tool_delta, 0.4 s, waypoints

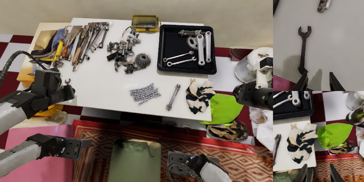R 348 444 135, 10 90 42, 97 0 -24, 38. L -365 564 197, -12 88 45, 97 1 24, 38. Camera 618, -6 94 32, 100 6 0

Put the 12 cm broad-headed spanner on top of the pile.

R500500500500500500501 L515475505497504502501
